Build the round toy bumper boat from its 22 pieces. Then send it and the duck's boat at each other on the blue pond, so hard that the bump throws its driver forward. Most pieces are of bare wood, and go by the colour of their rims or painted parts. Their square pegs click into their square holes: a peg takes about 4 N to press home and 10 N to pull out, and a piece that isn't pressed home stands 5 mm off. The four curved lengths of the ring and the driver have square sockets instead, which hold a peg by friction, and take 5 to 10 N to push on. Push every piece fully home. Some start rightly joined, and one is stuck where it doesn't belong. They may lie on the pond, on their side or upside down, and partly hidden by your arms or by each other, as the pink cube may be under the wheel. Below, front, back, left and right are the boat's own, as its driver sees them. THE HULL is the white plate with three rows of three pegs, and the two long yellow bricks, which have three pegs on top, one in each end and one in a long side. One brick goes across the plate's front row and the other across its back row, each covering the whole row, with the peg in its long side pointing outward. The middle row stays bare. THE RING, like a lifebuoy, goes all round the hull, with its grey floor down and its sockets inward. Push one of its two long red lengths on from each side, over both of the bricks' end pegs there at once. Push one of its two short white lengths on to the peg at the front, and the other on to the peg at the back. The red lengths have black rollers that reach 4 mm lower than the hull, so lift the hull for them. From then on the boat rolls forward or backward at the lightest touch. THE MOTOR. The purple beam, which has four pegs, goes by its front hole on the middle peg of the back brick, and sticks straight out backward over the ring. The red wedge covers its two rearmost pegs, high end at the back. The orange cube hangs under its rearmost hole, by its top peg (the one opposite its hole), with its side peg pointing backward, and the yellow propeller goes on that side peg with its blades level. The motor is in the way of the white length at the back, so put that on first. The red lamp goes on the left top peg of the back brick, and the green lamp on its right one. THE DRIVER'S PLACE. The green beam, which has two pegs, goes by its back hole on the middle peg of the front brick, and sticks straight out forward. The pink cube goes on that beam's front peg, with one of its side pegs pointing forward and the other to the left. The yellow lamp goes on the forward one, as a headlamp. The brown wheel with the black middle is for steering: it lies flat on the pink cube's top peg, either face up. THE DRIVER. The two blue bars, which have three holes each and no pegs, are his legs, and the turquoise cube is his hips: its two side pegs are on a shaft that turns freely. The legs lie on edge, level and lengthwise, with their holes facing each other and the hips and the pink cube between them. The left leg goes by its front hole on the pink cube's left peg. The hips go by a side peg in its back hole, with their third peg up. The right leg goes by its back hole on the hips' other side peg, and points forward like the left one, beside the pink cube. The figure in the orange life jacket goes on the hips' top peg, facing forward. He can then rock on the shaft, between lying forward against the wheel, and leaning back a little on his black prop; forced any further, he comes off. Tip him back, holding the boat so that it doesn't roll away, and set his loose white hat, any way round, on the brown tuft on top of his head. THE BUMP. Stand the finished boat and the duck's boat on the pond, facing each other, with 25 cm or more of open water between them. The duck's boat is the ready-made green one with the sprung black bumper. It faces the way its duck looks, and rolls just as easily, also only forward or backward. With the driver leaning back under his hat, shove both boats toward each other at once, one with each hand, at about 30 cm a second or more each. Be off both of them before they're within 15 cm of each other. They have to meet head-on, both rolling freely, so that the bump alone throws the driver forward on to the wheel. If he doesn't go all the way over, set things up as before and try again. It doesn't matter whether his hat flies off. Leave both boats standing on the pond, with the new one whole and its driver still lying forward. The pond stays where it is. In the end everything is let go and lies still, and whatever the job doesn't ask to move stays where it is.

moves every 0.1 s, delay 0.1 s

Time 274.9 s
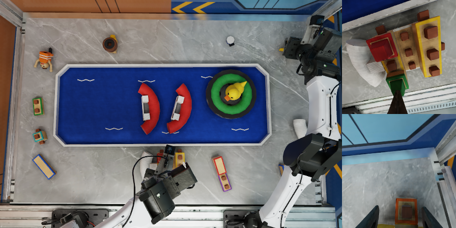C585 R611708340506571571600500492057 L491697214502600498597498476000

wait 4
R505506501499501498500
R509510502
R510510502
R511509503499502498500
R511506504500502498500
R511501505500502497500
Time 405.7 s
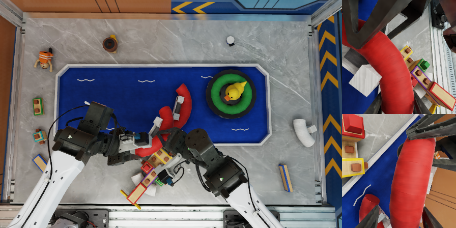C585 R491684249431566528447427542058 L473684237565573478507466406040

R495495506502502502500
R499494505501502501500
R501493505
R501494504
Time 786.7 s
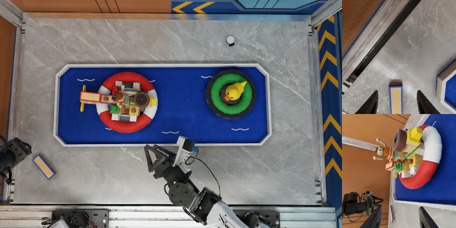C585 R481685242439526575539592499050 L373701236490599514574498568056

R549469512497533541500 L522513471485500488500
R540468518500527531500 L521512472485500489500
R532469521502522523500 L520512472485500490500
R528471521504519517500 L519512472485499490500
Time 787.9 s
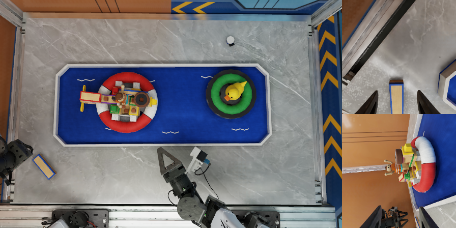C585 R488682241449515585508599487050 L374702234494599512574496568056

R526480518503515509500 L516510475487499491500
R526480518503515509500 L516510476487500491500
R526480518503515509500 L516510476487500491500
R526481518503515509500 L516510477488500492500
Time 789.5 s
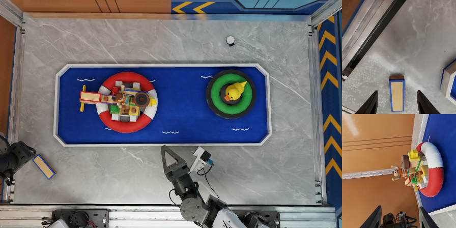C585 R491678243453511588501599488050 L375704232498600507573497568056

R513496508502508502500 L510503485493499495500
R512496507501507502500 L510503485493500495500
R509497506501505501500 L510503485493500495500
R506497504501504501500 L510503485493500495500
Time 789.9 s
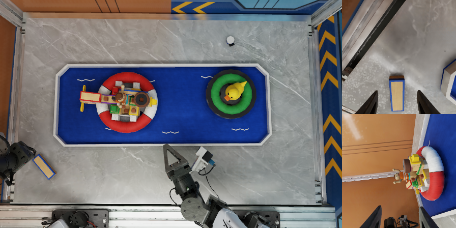C585 R493677244457510590500599489050 L375704232498600507573497568056

R505498503501503501500 L510503486493500495500
R505498503 L510503486493500495500
R504498503 L509503487494500496500
R504498503 L508502488494500497500
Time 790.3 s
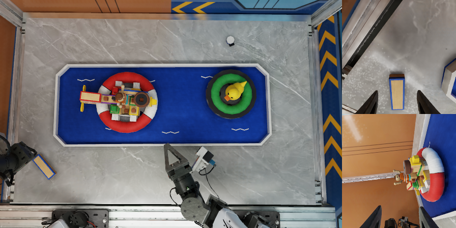C585 R493677244458510590499599489050 L376704231499600505574497568056

R504498503 L508502489495500497500
R504498503 L508502489495500497500
R504498503 L509497487494499497500
R504498503 L510492485493498497500
R504498503 L509496485493498497500
R504498502 L506499488494499498500
R503499501 L504502491496499499500
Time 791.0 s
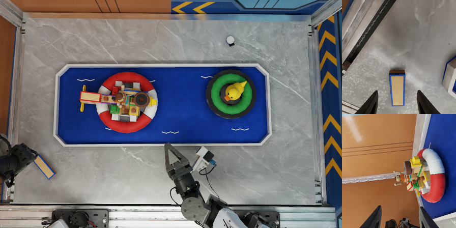C585 R494677245459509591499599489050 L377704230501600503573497568056

L504505492496499499500
L503507493496499499500
L504504492496499499500
L505502492496499498500
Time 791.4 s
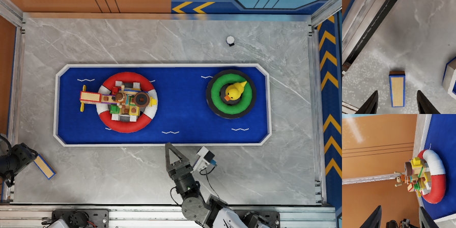C585 R494677245459509591498599490050 L377704230500600503573497568056

L505501491496499498500
L505501491496499498500
L505501491496499498500
L505501491496499498500
L505501491496499498500
L505501491496499498500
L505501492497500498500
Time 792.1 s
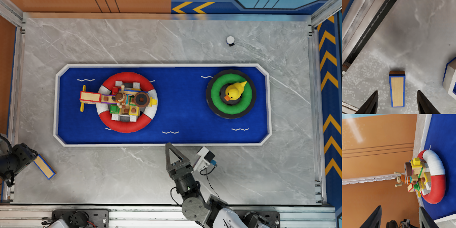C585 R494677245459509591498599490050 L378704229501600502573497568056

L503501494
L502501496
L501500498
L501500498
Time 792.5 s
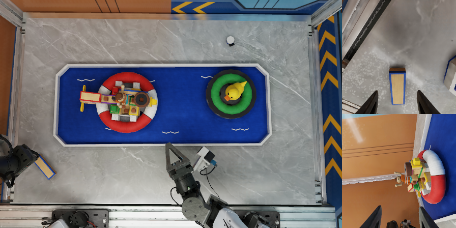C585 R494677245459509591498599490050 L378704228502600501573498568056

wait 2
L501511498499500501500
L501519498498500501500
L500520499
L497519503
L496517506
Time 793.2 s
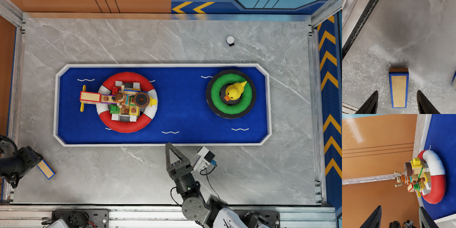C585 R494677245459509591498599490050 L379709226504600498573499568056

L496516506
L496514505
L496512505
L497511505
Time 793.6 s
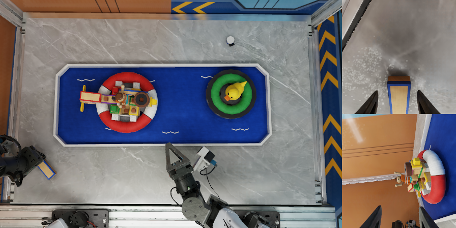C585 R494677245459509591498599490050 L379714227503600498573499568056

L497511505
L497509504
L497504504
L497500504502500501500
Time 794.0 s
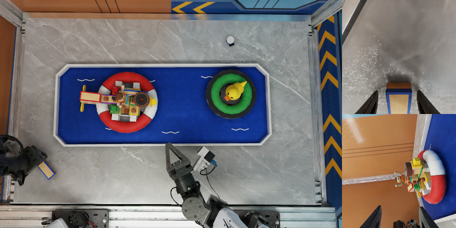C585 R494677245459509591498599490050 L379716227503600498573499568056

L497500504
L497500504
L498500504
L498500504
L498500504
L498500504
L497500504
L498500503
L498500503
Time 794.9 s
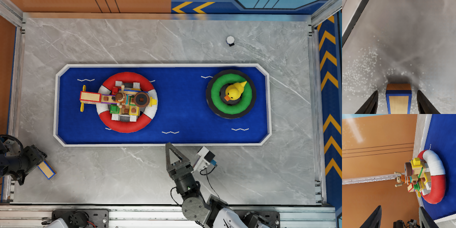C585 R494677245459509591498599490050 L379716227502600499573499568056

L499500503
L499500503
L499500503
L499500503
L498500502
L498500502
L499500502
hold
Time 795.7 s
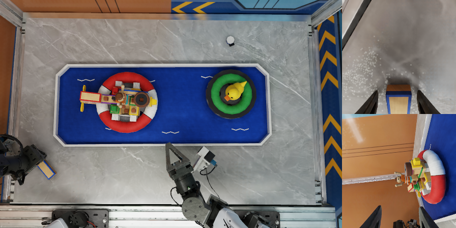C585 R494677245459509591498599490050 L378716228502600500573499568056

hold
L500500501501500500460
L500500501501500500460
L500500501501500500461
L500500501500500500470
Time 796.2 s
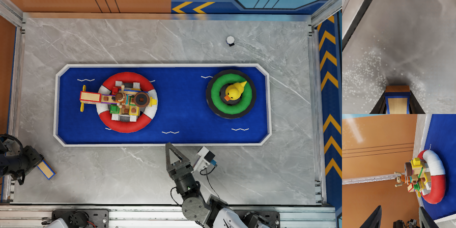C585 R494677245459509591498599490050 L378716228502600500573499568030

L500500501500500500470
L500500501500500500470
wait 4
L500488502501500501490
L501477504501500502490
L510467515506499507490
L519459525511499512490
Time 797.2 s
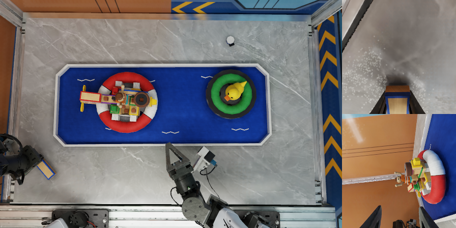C585 R494677245459509591498599490050 L379714229501600500573499568030

L533456535519497515490
L540457540524494515490
L546463540528492511490
L547464543532490507490
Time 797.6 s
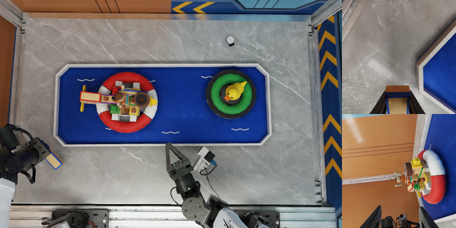C585 R494677245459509591498599490050 L394700242488597522576495564030

L548465542535489502490
L550463542538489498490
L553462540539490492490
L556460538540491488490
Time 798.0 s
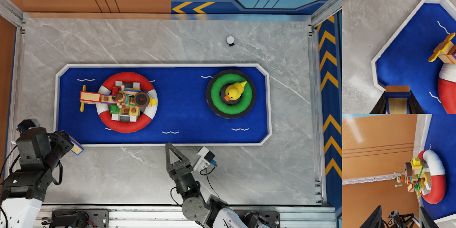C585 R494677245459509591498599490050 L414692252488586550575474561030

L559458534539492482490
L561456531539493478490
L564455526537494472490
L566454521536495468490
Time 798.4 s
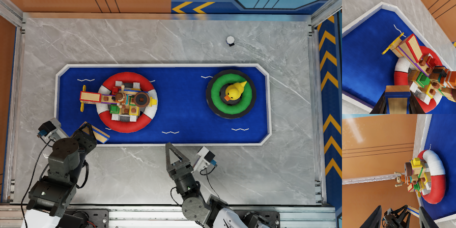C585 R494677245459509591498599490050 L433686258500570571569448551030

L568456515533497464490
L569458511531498461490
L566461508528499459490
L563465505524500457490
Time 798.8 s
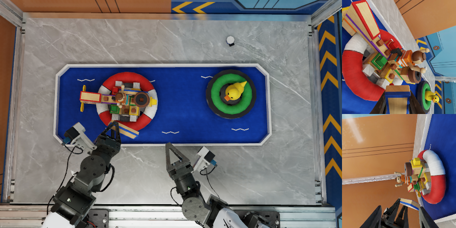C585 R494677245459509591498599490050 L460679259524545586547417531030

L553472506521499460490
L546475507518499461490
L532482511515497468490
L522486513513497474490
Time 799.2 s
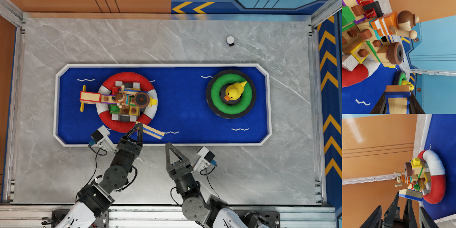C585 R494677245459509591498599490050 L477682259537529588521405522030

R498498506 L510483515512496480490
R497497511501501501500 L503482516511496484490
R494497514 L500479510510497488490
R490497514 L501478505509498492490
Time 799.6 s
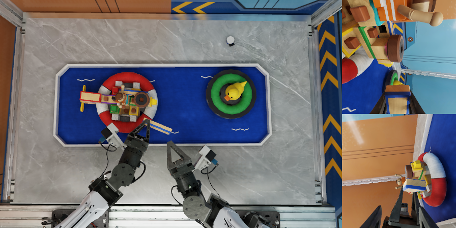C585 R496676247462508592498599490050 L480683263538520590509402518030

R490499508 L499479503508499494490
R492501502500498500500 L499483503506499496490
R493501499 L498485503505498496490
R493501499 L498487502505499497490
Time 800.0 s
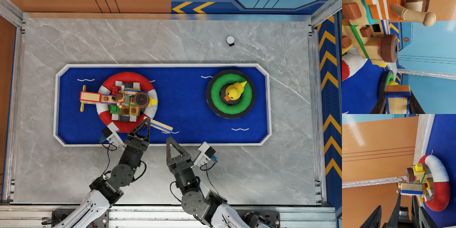C585 R495676249463508592498600490050 L481681263538517591506401516030

R493501500 L498487502505499497490
R494501500 L498487502505499497490
R494501500 L498487502505499497490
R493501499 L498487502505499497490
R493501499 L498489502504499498490
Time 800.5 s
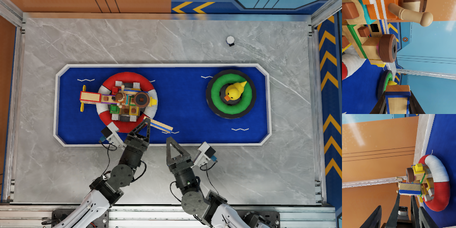C585 R495676249463508592498600490050 L481680263539515591505401514030

R493501499 L498491501503499498490
R494501500 L498492501503499499490
R494501500 L498492501503499499490
R494501500 L498492501503499499490
R494501500 L498492501503499499490
R494501500 L498492501503499499490
R494501500 L498492501503499499490
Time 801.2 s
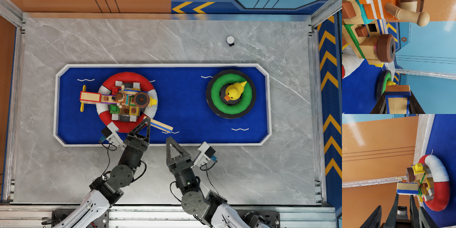C585 R495676249462508592498600490050 L481680263539515591504401514030

R494501500 L498494501
R495500500 L498495501
R495500500 L498496501
R495500500 L498497500
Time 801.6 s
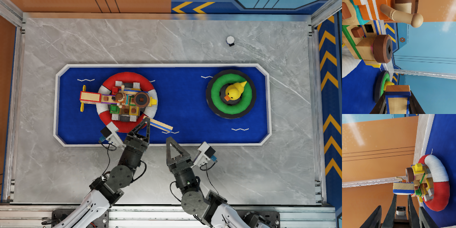C585 R495677249462508592498599490050 L481679264538513591504401512030

R495500500 L498497500
R495500500 L498497500
R494500500 L498497500
R494500500 L498497500
R495500501 L498497500
R496500501 L499498500
R496500501 L499498500
R496499500
R496499500
